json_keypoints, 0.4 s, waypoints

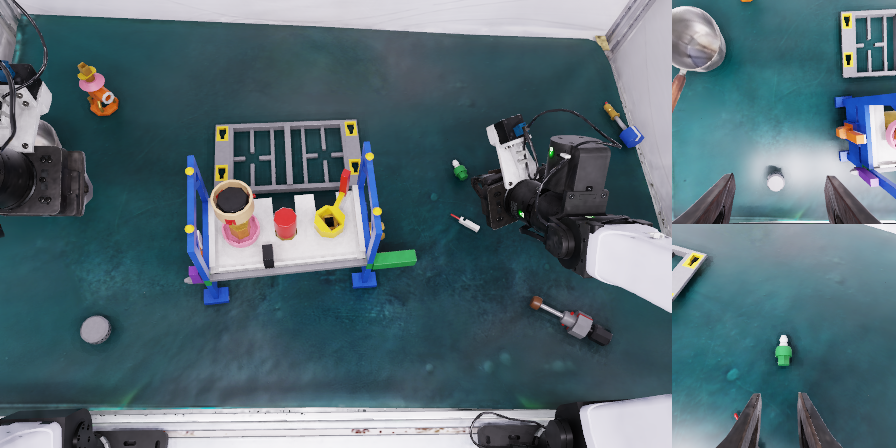R 385 -249 72, 71 26 -65, 35 -94 0, 28. L 274 310 223, 40 -1 -91, -1 -100 1, 61. Camera -14 21 724, 44 -5 -90, -2 -100 5
{"right": {"points": [299.4, -281.1, 150.0, 376.7, -226.8, 72.3, 393.6, -271.9, 72.4]}, "left": {"points": [225.4, 311.7, 332.6, 273.6, 269.9, 223.2, 274.0, 351.1, 222.5]}}

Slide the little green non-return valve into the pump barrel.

{"right": {"points": [306.1, -283.9, 123.4, 383.8, -229.1, 46.4, 400.9, -273.6, 46.8]}, "left": {"points": [225.9, 310.9, 332.6, 273.1, 269.3, 222.7, 273.6, 350.4, 222.1]}}
